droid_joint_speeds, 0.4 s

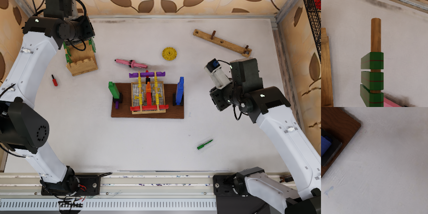R joints 15 73 58 -44 -7 -18, 302 -201 171, 46 26 -85, 57 -82 6, 21. L joints -7 112 105 -46 2 -24, 511 239 214, 60 -11 -79, 19 -94 27, 8. Camera 7 -18 856, 33 0 -94, 0 -100 0

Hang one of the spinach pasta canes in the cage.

[0.00, 0.00, 0.00, 0.00, 0.00, 0.00, 0.79, -0.23, -0.11, 0.01, -0.07, -0.11, -0.14, 1.00]
